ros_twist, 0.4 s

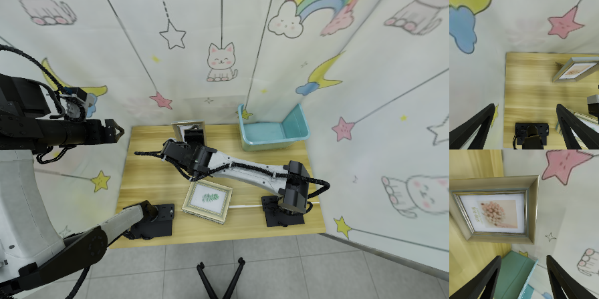R 300 76 196, 84 1 -55, 55 -1 84, 68. L 271 351 308, 46 -1 -89, 0 -100 2, 94. Camera 46 -1 722, 33 -6 -94, -7 -100 4

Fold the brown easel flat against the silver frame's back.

right_twist: {linear: {x: 0.003, y: 0.028, z: -0.006}, angular: {x: -0.05, y: -0.05, z: 0.07}}
right_gripper: {position: 0.068}
left_twist: {linear: {x: 0.000, y: 0.000, z: 0.000}, angular: {x: 0.00, y: 0.00, z: 0.00}}
left_gripper: {position: 0.094}
